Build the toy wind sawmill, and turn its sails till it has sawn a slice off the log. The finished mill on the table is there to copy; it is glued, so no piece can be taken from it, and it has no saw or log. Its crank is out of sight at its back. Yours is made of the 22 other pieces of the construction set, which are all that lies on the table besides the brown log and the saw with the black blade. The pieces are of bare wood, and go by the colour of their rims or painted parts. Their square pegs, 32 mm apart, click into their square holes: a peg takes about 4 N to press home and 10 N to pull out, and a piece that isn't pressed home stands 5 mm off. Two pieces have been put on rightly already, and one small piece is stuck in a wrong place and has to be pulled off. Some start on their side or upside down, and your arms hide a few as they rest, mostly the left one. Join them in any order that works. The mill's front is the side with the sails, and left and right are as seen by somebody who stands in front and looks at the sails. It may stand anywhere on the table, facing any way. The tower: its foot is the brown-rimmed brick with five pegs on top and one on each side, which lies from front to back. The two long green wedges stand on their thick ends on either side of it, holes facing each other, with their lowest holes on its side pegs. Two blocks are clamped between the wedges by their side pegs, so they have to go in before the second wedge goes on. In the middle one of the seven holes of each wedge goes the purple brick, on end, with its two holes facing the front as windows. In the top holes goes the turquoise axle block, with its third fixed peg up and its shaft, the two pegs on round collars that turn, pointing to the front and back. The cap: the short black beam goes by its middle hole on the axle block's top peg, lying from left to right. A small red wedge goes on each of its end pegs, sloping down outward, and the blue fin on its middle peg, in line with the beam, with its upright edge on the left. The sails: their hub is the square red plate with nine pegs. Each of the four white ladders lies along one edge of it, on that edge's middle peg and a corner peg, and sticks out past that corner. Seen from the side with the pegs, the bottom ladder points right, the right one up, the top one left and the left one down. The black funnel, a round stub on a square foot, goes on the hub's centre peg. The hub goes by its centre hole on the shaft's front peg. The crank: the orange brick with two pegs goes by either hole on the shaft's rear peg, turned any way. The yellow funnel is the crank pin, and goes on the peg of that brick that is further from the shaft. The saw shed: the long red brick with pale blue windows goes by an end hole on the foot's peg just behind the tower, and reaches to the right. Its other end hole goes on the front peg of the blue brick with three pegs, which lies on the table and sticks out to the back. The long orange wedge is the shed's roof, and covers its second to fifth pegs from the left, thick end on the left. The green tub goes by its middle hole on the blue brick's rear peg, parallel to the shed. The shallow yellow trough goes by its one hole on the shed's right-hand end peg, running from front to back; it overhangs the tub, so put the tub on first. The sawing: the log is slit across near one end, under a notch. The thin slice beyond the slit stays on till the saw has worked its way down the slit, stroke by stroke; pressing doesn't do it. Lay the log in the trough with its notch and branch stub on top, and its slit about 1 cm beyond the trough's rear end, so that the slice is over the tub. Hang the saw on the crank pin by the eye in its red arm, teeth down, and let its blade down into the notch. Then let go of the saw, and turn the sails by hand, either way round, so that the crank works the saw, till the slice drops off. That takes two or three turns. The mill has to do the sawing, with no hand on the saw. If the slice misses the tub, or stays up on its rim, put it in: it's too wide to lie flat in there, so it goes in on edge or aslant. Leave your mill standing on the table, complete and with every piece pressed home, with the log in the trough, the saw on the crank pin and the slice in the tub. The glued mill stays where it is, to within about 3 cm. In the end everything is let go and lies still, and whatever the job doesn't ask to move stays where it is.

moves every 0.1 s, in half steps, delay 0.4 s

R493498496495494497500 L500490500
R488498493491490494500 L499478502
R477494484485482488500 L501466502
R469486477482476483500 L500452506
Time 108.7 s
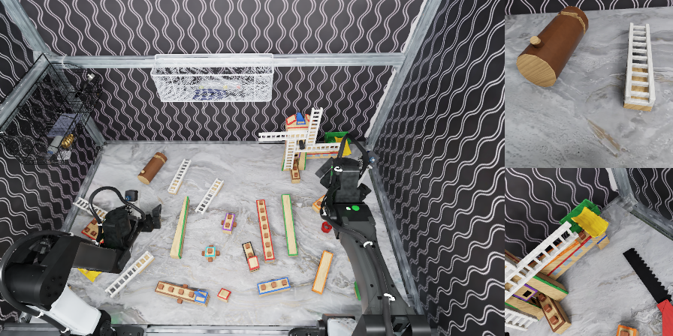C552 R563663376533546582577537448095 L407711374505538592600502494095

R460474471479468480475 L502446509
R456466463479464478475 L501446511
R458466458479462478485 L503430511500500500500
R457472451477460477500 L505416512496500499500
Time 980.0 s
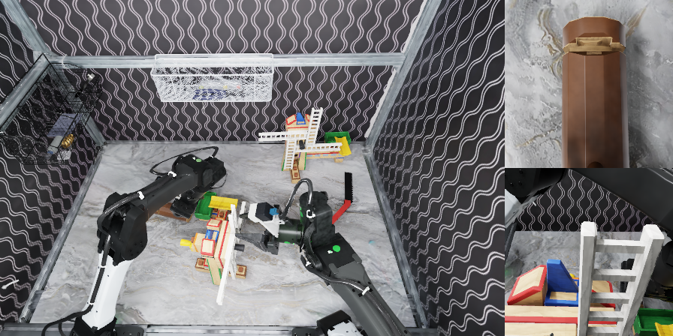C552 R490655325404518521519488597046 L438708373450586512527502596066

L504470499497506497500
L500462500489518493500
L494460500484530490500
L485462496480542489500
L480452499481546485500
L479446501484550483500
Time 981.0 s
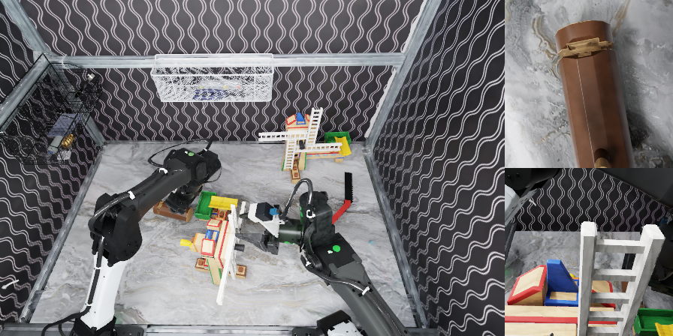C552 R490655325404518521519488597046 L438703373456589511542510590066

L490458508496558484500
L490458508500558485500
L490458508502560486500
L492460508504560486500
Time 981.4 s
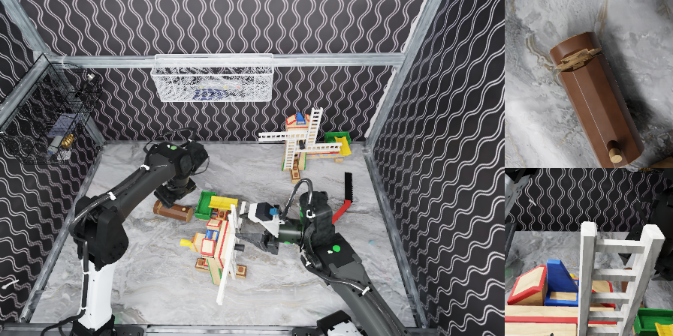C552 R490655325404518521519488597046 L434695373467594513565513575066

L493460511504560486500
L493464511506560487500
L493466511507560489500
L493468511507560489500
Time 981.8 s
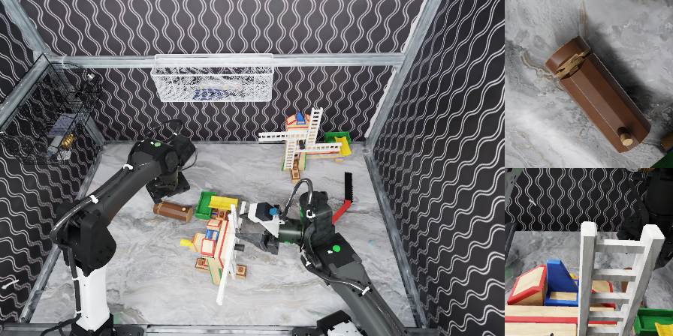C552 R490655325404518521519488597046 L432690372477596516583511555066

L494468513508560492500
L494472513510562492500
L494476513510562492500
L494478513510562492500
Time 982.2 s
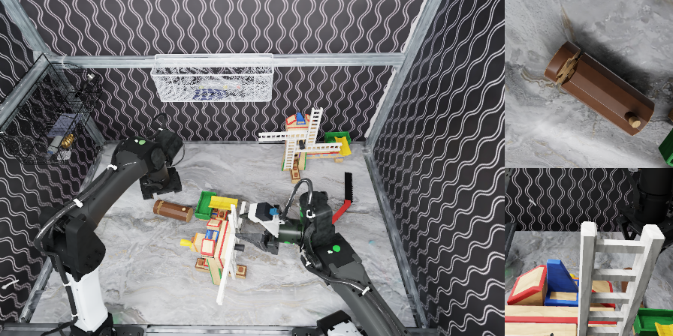C552 R490655325404518521519488597046 L430686371485597517594508534066

L496476515510560492500
L496480515512560493500
L498482514512562493500
L498484516512562493500
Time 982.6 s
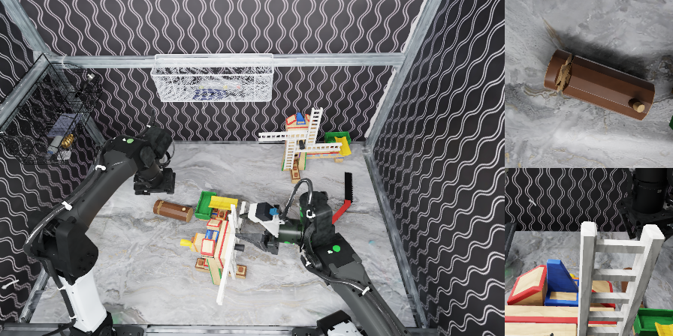C552 R490655325404518521519488597046 L427684371494598519600505505066

L498484516512562493500
L497488518512562493500
L497490518512562493500
L499494518510560492500
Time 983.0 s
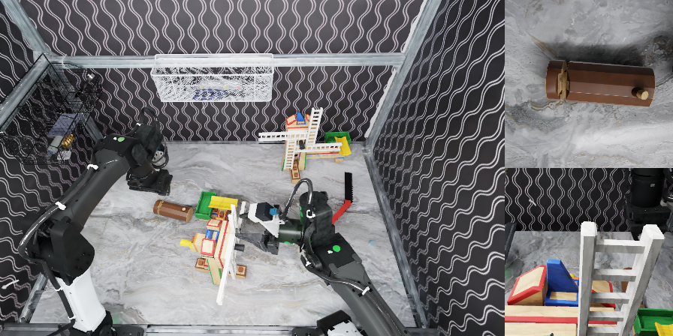C552 R490655325404518521519488597046 L425683371501598518597503478066

L499500518510560492500
L501506521508562492500
L500512523506562491500
L500520523505562491500
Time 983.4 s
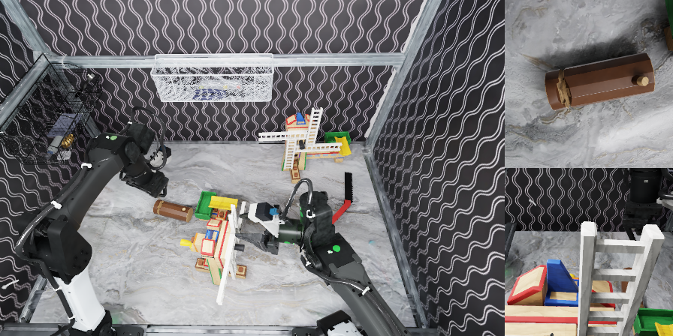C552 R490655325404518521519488597046 L423683372507598517589501455066

L500524523503560488500
L501526521504560486500
L501526521504560485500
L499528518504562485500
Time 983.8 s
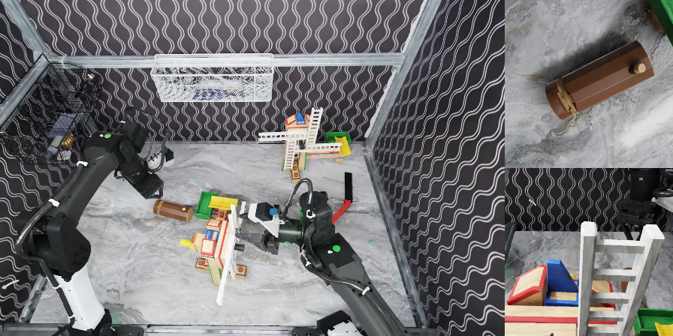C552 R490655325404518521519488597046 L421684373514598514572499431066

L501530519505562483500
L499532518503560480500
L500532516504560478500
L500532515507558475500
